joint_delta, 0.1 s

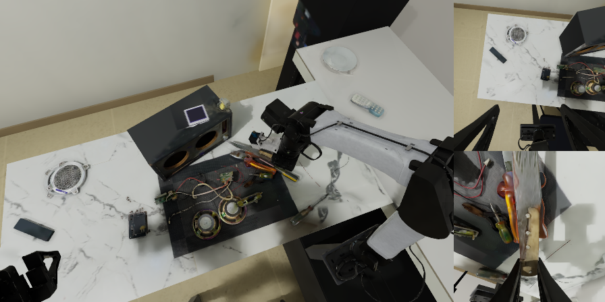R joints 15 107 79 -62 0 -23, 330 -222 69, -1 -1 -100, 62 -79 0, 25. L joints 14 78 98 -84 6 12, 278 359 308, 46 1 -89, 0 -100 -1, 95. Camera 171 40 720, 37 -17 -91, -41 -91 0

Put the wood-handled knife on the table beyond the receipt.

R454485534482511334475
